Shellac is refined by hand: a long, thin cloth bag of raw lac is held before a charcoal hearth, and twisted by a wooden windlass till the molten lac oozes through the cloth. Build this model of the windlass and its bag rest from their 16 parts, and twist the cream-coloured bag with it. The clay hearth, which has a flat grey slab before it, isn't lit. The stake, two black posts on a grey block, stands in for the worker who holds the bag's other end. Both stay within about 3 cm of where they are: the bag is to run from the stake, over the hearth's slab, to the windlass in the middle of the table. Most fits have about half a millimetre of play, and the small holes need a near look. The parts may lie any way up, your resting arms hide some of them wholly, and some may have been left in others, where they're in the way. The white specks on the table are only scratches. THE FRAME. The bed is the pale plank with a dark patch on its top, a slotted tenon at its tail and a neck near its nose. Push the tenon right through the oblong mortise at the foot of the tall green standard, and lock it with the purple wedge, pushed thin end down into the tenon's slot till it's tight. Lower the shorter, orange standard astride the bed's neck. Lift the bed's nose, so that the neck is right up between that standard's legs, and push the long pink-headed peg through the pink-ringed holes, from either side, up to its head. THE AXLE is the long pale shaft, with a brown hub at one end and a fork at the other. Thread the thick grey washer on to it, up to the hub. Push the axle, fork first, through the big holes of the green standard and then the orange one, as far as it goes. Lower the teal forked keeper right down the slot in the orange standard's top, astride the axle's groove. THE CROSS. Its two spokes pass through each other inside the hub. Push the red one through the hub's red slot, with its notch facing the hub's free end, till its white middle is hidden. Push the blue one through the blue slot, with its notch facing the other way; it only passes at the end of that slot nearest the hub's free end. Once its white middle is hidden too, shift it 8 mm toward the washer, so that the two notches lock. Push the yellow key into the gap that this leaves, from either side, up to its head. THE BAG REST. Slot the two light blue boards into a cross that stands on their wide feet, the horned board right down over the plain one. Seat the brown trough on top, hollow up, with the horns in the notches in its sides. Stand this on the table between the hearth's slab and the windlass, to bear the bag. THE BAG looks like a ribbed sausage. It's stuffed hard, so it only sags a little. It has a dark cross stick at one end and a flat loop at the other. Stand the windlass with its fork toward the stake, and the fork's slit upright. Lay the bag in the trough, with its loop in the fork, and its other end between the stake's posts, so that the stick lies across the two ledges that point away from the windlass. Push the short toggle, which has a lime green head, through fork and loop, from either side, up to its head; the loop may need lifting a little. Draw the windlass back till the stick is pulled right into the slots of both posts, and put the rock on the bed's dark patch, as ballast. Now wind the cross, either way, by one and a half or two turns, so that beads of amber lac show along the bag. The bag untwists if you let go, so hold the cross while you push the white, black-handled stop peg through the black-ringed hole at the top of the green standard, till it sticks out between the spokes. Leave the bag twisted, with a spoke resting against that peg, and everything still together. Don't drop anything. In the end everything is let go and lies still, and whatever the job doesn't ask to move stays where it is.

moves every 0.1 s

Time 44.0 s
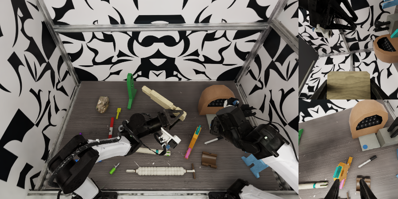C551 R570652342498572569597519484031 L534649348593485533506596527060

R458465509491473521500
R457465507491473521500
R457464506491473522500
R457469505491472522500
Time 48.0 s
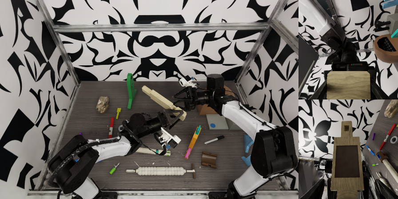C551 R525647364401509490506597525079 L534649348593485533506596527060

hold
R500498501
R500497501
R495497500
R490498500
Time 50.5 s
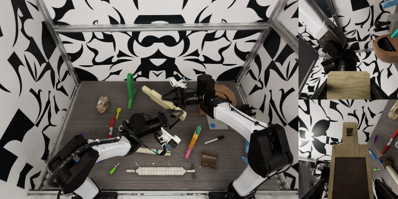C551 R514647363401510490507596528079 L534649348593485533506596527060

hold
hold
hold
R500499500500500500467
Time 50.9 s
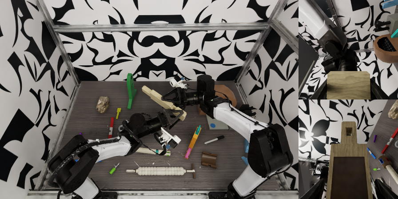C551 R514647363401510490507596528071 L534649348593485533506596527060

R500500500500500500467
R500499500500500500482
R500499499500499500487
R500499500500500500487
R500499500500500500487
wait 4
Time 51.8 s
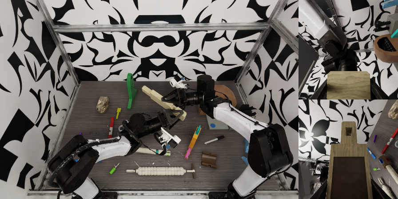C551 R514647363401510490507596528060 L534649348593485533506596527060

L500500499500501500514
L501500497500501500512
L493502496500501500509
L485508496
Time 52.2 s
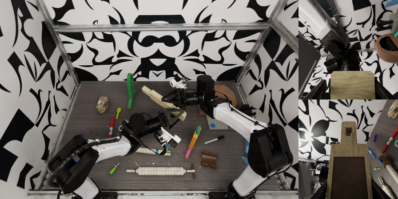C551 R514648363401510490507596527060 L533648348593483533507595529072

L484508495
L481509493
L483509493497500501500
R501498501 L483509493497500501500
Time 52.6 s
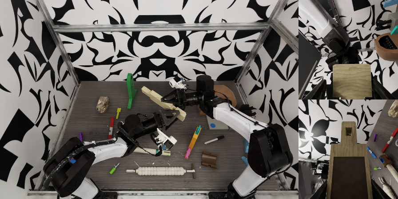C551 R513648362401510489507596526060 L529648347593483532507595530072

L485509494497500501500
L486509494497500501500
L486509494497500501500
L486509494496500501500
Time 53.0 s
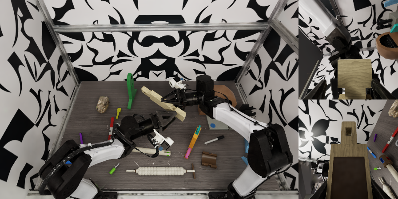C551 R513648362401510489507596527060 L526647346593481532508594532072

L487513495495500502500
L491517496494500503500
L494519498493500503500
L496519499493500503500
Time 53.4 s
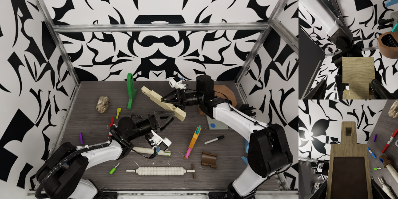C551 R513648362401510489507596527060 L524646345593480531509594533072

L497518499493500503500
L497519500493500504500
L497519500492500504500
L497517500493500503500
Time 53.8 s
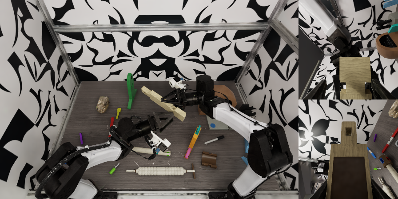C551 R513648362401510489507596527060 L524648345593482532508595531072

L498512500494500502500
L499507500497500502500
L500503501
hold
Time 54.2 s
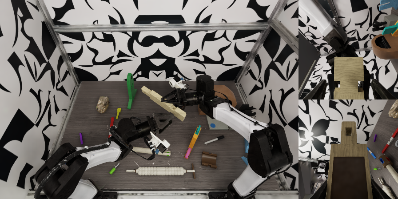C551 R513648362401510489507596527060 L523651345593485533506596527072

hold
hold
hold
hold
R503491502503499499490 L497501504497498499500
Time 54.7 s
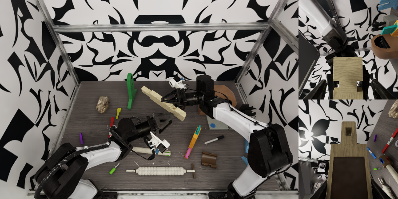C551 R513647362401510490507596528060 L523651345593485533506596527072

R507482505506498498490 L494504508493497498500
R510469506511496496490 L489508514488495497500
R512466504512494493490 L485512519484494496500
R511476499509492492490 L485514519483493496500
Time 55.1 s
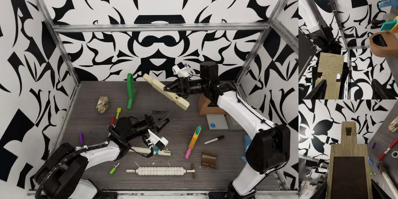C551 R516632368401514492509589545060 L520652348592486537507598518072

R513492495508490490490 L483517521480492495494
R515506493506489488490 L481521524477491494494
R517528494507489487490 L478524528475490493494
R519545493509489486490 L478526530474489492500
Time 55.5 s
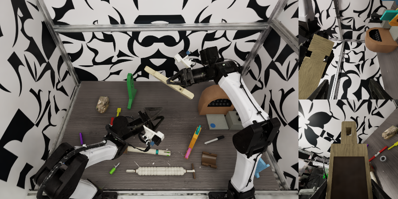C551 R519628373404525489513577562060 L514655355587489547513599501064

R518557490508490487490 L481526528475489492500
R515559491508490488490 L483524524477490492500
R513555492508491490490 L484521522480491492500
R512553495509491492490 L484521521481491492495
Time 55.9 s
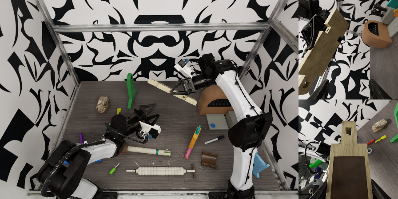C551 R524643373409538487516565574060 L508660362582492557521596483062

R512555497508491492490 L484522522481491492495
R511554499509492493490 L484521520482491492500
R510554500509492493490 L484521521482491492500
R510554500509492493490 L484520521483491492500
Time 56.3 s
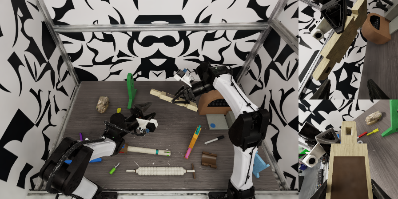C551 R528658375413548486516553583060 L503664368577496564530591470059

R510549501510492494490 L484521521483491492500
R510550502510493494490 L484519521483490491495
R511553502510493494490 L484518521484490490495
R510553502510493494490 L485516522485490490500
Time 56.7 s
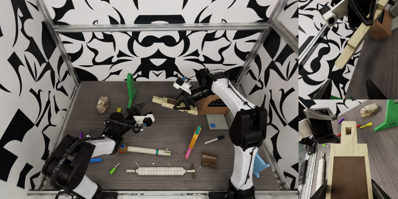C551 R531672378418555489514539591060 L498669373571501571540582459054

R510551502510493494490 L485515523485490490500
R510551502511493494490 L484512523486489489500
R510552501510493494490 L485510524488489489500
R510553501509493493490 L485511524488489489495
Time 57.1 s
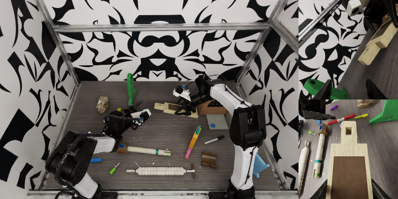C551 R534685381422562493510523597060 L494673378564505577551572453053

R511553501510493493490 L484512524488489489495
R510553500509493493490 L484511524488489489500
R511554499509493493490 L484511524489489488500
R511553500510493494490 L484512524489489488500
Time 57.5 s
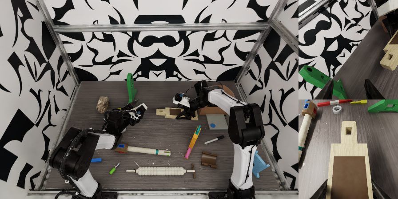C551 R537699384427569499505507600060 L489677384557509582562560450049

R511553499510493494490 L484513523489489488500
R508539496505495496490 L481513526488487487495
R504524494501496498490 L479514528487485485495
R501513491497498499490 L477517531486484483495
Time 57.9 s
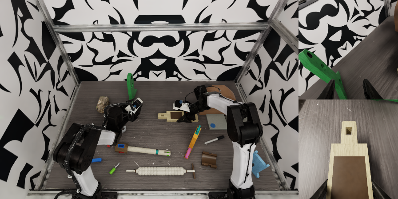C551 R540708386431572504501496600060 L483681391548512587575546452044

R500509488495498500490 L476520531485483483500
R500509486493499500490 L475521531486483482500
R500509485492499500490 L475520531487482482500
R500509485492499500490 L476519529488482482500
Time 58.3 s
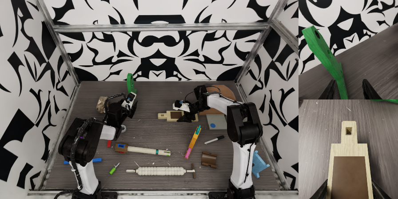C551 R540708386431572504500495600060 L476686400536518591588526460043

R500508486493499500490 L479517526490484484500
R499506489495500501490 L482515521492486486500
R498502494497500501490 L487511515495490491500
R498499498 L489510513495491493500
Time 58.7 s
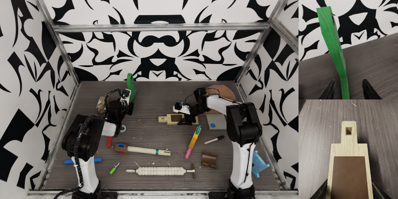C551 R541711383432573500500500600060 L471689405528522594595511470043

R497496501 L491509513496492494500
R497496502 L491508513497493494500
R498496502 L491510512497493495500
R499497502 L491510511497493495500
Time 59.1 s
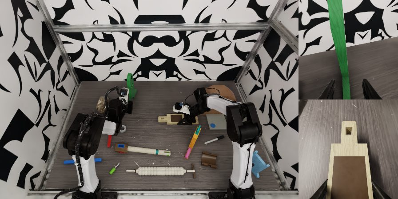C551 R540711383431572499500501600060 L469691408524524594597504475043

R499497502 L492509511498494496500
R499498502 L492508512498494496500
R499498502 L493507510498495497500
R500498502 L495506508499496498500
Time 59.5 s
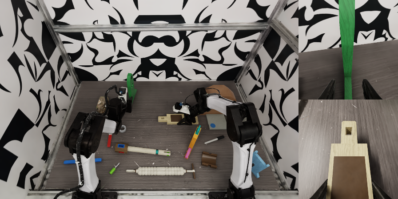C551 R540711383431572499500501600060 L467692410521525595598500479043

R500498502 L497505506500497499500
R500498502 L498505505
R500498501 L498505505
L499503505
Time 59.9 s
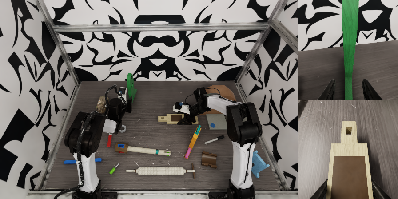C551 R540710383431572500500501600060 L467693410520526595598499480043

L499502504
L500498503
L501496502
L501495502
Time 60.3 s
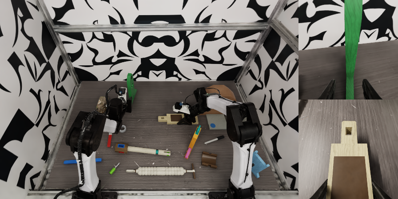C551 R540710383431572500500501600060 L466694411518526595598499481043

L501497501
hold
hold
hold
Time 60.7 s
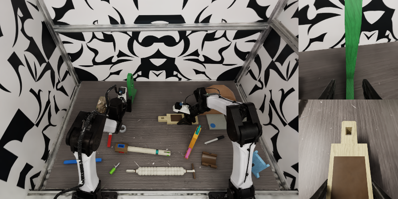C551 R540710383431572500500501600060 L466693411518524595598499481043

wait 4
L504506505
L507511510499501500500
L508515517
L507514518
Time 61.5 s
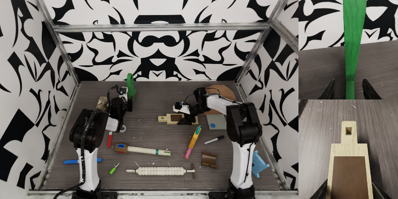C551 R540710383431572500500501600060 L467697415518526595598499481043

L507511517
L506508514
L505505510
L505502509
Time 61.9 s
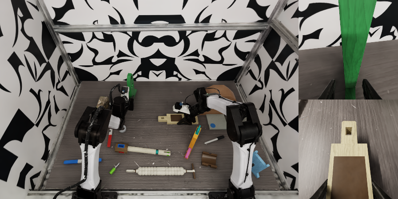C551 R540710383431572500500501600060 L468701419518526595598500481043

L505501508
L505500509
L504502508
L504503508
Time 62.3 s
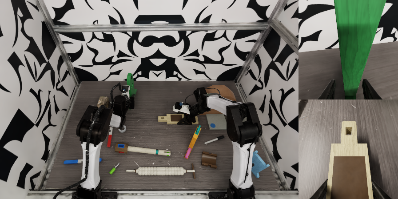C551 R540710383431572500500501600060 L469701422518524595598500481043

L504504506
L503503503
L503504500
L502504499
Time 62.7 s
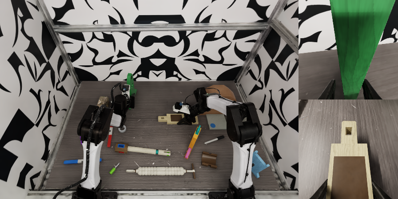C551 R540710383431572500500501600060 L469701424518524595598500481043

L502504499
L503504499
L502504499
L502504499
L501503500
hold
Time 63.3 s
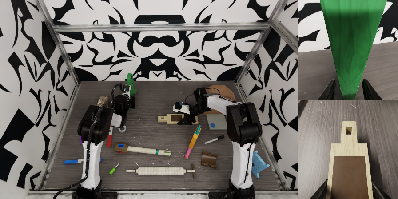C551 R540710383431572500500501600060 L470702424519525595598499481043

hold
hold
hold
L499500500500500500465
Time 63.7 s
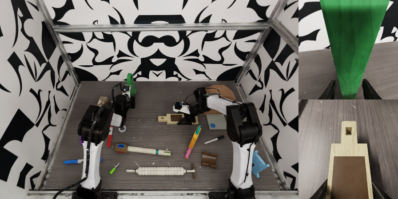C551 R540710383431572500500501600060 L470702424519525595598499481033

L500499500500500500465
L500499500500500500484
L500499500500500500488
L500499500500500500488
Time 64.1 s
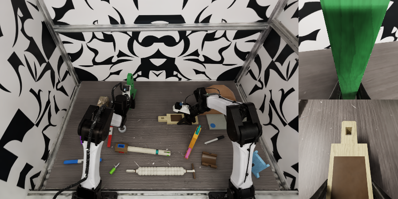C551 R540710383431572500500501600060 L470702424519525595598499481020

L500499500500500500488
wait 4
L500491500
L500484499
R492503500 L506474490
R485507499500499500490 L512464481500498500490
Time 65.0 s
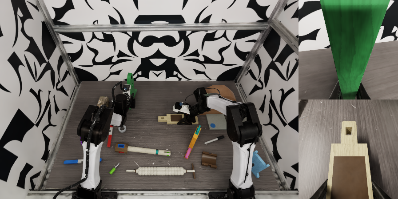C551 R540710383431572500500501600060 L470701423518528594598499482020

R485508499 L512464481
R488512499 L516468476504497499490
R493517500 L516473473507495498490
R496521501 L517479466507493498490
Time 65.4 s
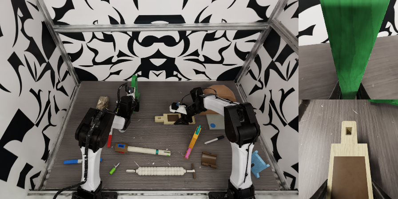C551 R535710383430571500498498600060 L477700414516533593599501483020

R498522499 L513474477509495497490
R500522497496501499490 L513474477509495497490
R500522495495501499490 L513475475508494496490
R500522495495501498490 L516476468508492496490
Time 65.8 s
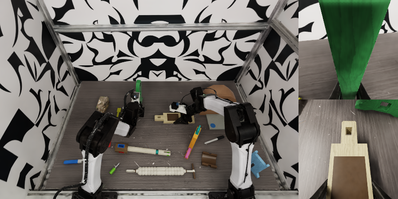C551 R535710384430571502499496600060 L484700405513533594599502486020

R501522495495501498490 L512475476508494496490
R501522494495501498490 L513477476508494496490
R501520495495500498490 L511478475508493496490
R501514496497500499490 L513478469507491496490
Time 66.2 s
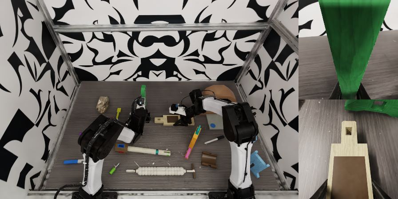C551 R535715383430572499499501600060 L491701396509532594599502489020

R500506499 L510478476507493496490
L510479476507493495490
R500498502 L506480478507492495490
R500498501 L505480477507491495490
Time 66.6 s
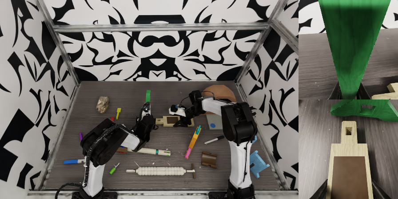C551 R535716383430572499499501600060 L497701387506531595600503492020

L507480478506493496490
L504480484506494495490
L498483489505494495490
L495486492505494495490
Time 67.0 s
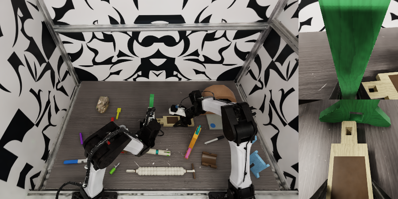C551 R535716383430572499499501600060 L501701382504530595600503495020

L496488493505494496490
L497489494505495496490
L498491494505496496490
L497494495505496496490
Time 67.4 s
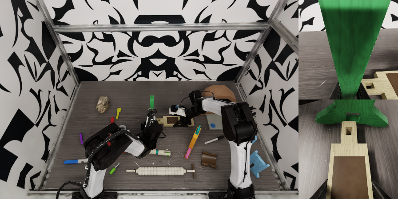C551 R535716383430572499499501600060 L502701380503530596600502497020

L497496495504496497490
L497496496504496497490
L497495498504497497490
L496494499504497497490
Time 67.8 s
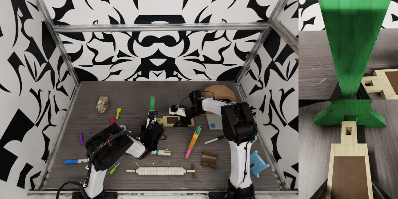C551 R535716383430572499499501600060 L502701379501529596600502498020

L496494500504498497490
L496494500504498497490
L496494500504498497490
L496494500503498497490
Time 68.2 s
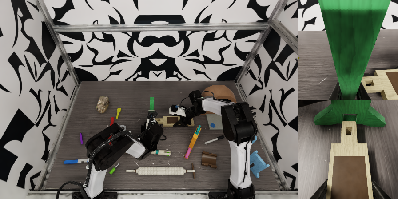C551 R535716383430572499499501600060 L502701378501528596600501499020

L498494500503499498490
L499495501
L500496501
L500498500
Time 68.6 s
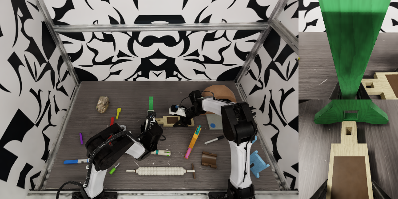C551 R535716383430572499499501600060 L501700378500526597600499500020

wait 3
L500502500
L500504500
L500507500
L500510500499500501490
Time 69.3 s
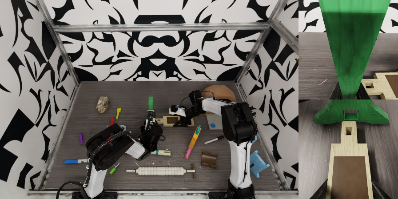C551 R535716383430572499499501600060 L501700378500525597600499500020

L500510500
L500507500
L500504500
L500503500
L500503500
L500503500
L500503500
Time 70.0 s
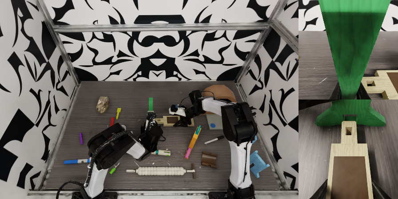C551 R535716383430572499499501600060 L501702378500526597600500500020

L500502500
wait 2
R498500501500501500490
R496500503501502500490
R495500503
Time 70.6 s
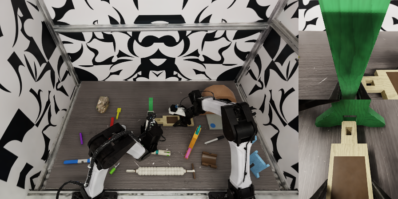C551 R534715383430572500500500600060 L501702378500526597600499500020

R496500502
R498501501
hold
R500502500
